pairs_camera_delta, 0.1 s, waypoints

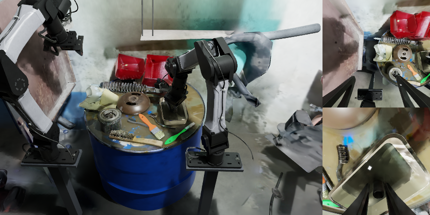R 56 0 1171, -13 69 71, 60 -52 61, 35. L -360 -216 992, 1 38 92, 100 1 -2, 92. Camera 790, 0 -77 -64

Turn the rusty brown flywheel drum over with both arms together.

R: position x=+0 y=-18 z=-16 rotation rx=+0.4 ry=-0.5 rz=+0.0 | L: position x=+2 y=-1 z=+2 rotation rx=+6.2 ry=-0.9 rz=-5.0
